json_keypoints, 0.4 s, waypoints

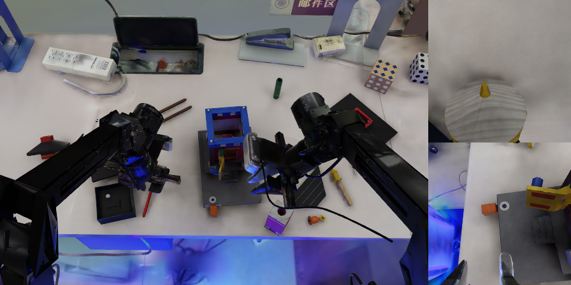R 311 -78 119, -14 67 -73, 98 1 -17, 24. L 343 153 27, -5 -6 -100, -28 -96 7, 31. Camera 0 -2 862, 48 1 -88, -1 -100 -1
{"right": {"points": [327.4, -158.9, 206.5, 289.2, -78.6, 122.9, 332.9, -78.0, 115.3]}, "left": {"points": [349.7, 160.1, 146.6, 336.2, 128.4, 28.8, 350.5, 177.2, 25.1]}}

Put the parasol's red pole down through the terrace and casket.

{"right": {"points": [327.0, -158.7, 206.2, 289.3, -78.4, 122.6, 331.6, -78.0, 115.0]}, "left": {"points": [348.4, 158.3, 137.0, 335.6, 127.2, 19.0, 349.7, 176.2, 15.7]}}
